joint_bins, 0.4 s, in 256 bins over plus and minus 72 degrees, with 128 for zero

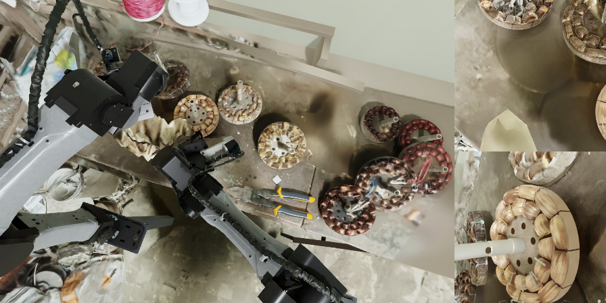R joints 66 123 87 -14 38 105, 314 131 99, 78 21 -59, -44 -48 -75, 32. L joints -19 86 84 -75 -30 -50, 308 294 224, 34 42 -84, 59 -79 -16, 57. Camera 145 -1 762, 23 7 -97, 31 -95 1

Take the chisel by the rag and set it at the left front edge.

128 128 128 129 128 128 131 128 128 128 128 128 126 46
